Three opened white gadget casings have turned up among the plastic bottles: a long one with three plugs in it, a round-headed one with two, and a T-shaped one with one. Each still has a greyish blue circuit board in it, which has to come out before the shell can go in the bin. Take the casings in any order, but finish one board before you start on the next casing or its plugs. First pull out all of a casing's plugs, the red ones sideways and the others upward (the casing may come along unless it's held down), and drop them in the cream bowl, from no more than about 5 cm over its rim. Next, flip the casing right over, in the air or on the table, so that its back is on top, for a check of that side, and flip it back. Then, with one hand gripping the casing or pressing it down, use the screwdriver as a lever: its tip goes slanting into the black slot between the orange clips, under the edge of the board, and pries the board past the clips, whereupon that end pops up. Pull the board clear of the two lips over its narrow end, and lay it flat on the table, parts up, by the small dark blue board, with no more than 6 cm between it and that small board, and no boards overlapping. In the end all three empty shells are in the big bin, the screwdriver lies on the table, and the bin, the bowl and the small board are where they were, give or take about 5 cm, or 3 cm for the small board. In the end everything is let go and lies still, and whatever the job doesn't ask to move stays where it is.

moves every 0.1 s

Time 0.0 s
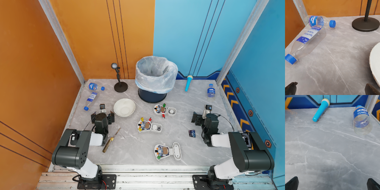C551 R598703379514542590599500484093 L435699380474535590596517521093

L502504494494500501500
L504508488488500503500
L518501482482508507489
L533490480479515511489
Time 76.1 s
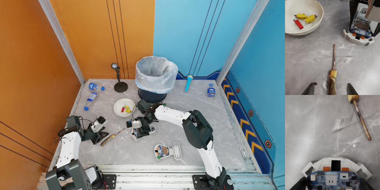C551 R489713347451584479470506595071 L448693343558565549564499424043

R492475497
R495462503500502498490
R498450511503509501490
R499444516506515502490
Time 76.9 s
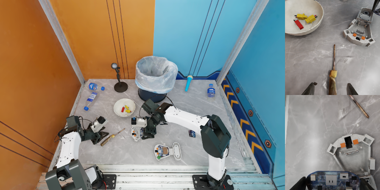C551 R503700341454588490505514599071 L448693343558565549564500424043

R577480512507555495490
R581487509506556494490
R580488506507555493490
R582488505507554492490
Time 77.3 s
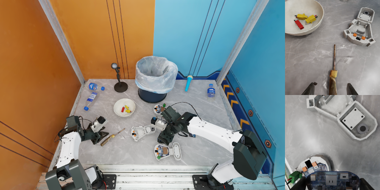C551 R530700335465593509554512583071 L448693343558565549564500424043

R582488504507553492490
R584490501506553491490
R580492501506548492490 L500501500500499501500
R576493502507544493490 L499501500
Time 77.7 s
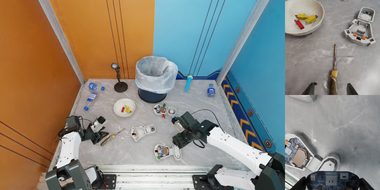C551 R552699331478595520584507554071 L448693343558565549565500424043

R562501508509532496490 L497504501497496503538
R550509512511521498490 L496507502493493504538
R537520514511510499490 L509509506488492511521
R529525518513504500490 L522509509485493518500
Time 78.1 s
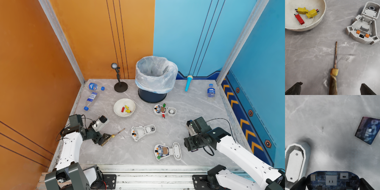C551 R571707328489596524596504527071 L450694343552572546566500425081

R521524520513501500490 L542505511483499525500
R516521522514501500490 L550501514483501530500
R508515523513501500490 L555501513481504533500
R505512522512501499490 L555504507479506535500
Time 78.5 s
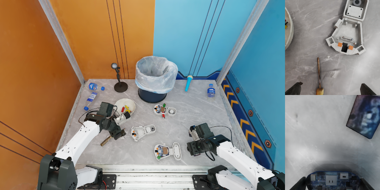C551 R577718326490596525597504525071 L474693347536590526551504414081

R503506521510501499490 L553504505478507536500
R503503518509501498490 L552501503479509536500
R504501514507501498514 L554503508483509531500
R506502509505501497513 L555506511486509527500
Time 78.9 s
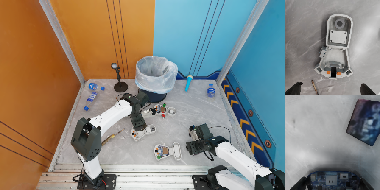C551 R576719328489595528597504525077 L500693353512599507536502407081

R507501503502501497512 L544519512492505518500
R510501497499501495500 L535529512496503511500
R512490492497501494500 L515532503497500508500
R513478488495502494500 L508530502497499506500
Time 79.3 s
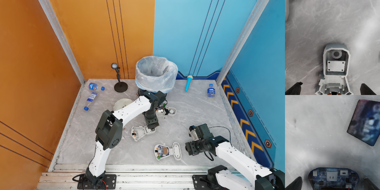C551 R576719328489595528597504526083 L513699358504600503530502405081

R515458494498508494500 L501521500498499504500
R513440507505514495500 L500514498498499504500
R505435514520528496477 L498509497499500503500
R500441512531539497477 L497509496498500504500
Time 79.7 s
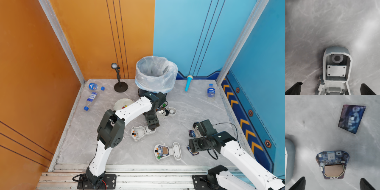C551 R576705325494595529599501515067 L514702358503600502531501405081

R475453497540539504487 L497509496498500504500
R458456492548539512500 L496509496498500504500
R445471486544528513500 L496509496498500504500
R436482481539519513500 L496509496498500504500
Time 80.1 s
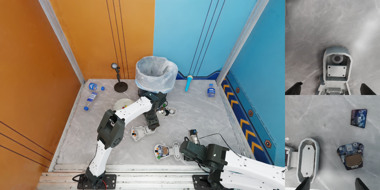C551 R563701316501586552600497503061 L514702358503600503531502405081

R443495487532510511500 L496509496498500504500
R453505496524504511500 L496509496498500504500
R478502511517506512500 L497509496498500504500
R492498516513505509500 L497508496498500503500
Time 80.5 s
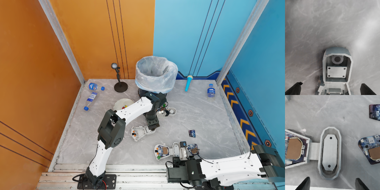C551 R553707310502578563600495503061 L514703358501600502531502405081

R495493515511503506500 L498505497
R494490514511502505500 L498502498
R493488513511501505500 L497502498
R494487513511501504500 L497502498
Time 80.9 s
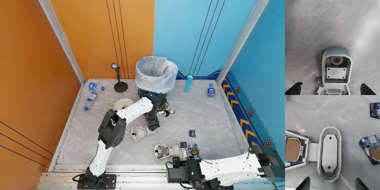C551 R553708311502577563600497502061 L514704358501600502531502405081

R495487513510501504500 L497502498
R495487513510501504500 L497502498
R494487513510501504500 L497502498
R494487513510501504500 L498502498
R494487513510501504500 L498501499
R495487513510501504500
R495487513510501504500
R495487513510501504500
R495487513510501504500
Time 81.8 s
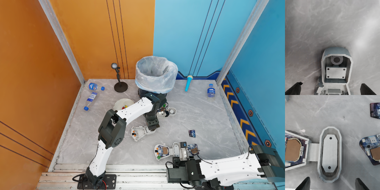C551 R552708311501577564600497502061 L514704358501600502531501405081

R495487513510501504500
R496488512509501503500
R497489510508501503500
R498491507506501502500
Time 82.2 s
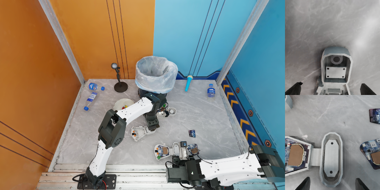C551 R552707312500574567600499501061 L514704357500600501531501405081

R498492506505500502500
R498493505504500502500
R498493505504500501500
R498494504504500501500
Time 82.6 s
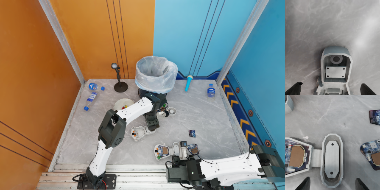C551 R551706313500574568600499501061 L514704357500600501531501405081

R499494504504500501500
R499494504504500501500
R499495504503500501500
R499495504503500501500
R493499505503500503500 L503505502501500499500
R488503506503500506500 L506509504503501498500
R487514507503501506500 L506520503503501497500
R488523509504501505500 L505528500503502497500
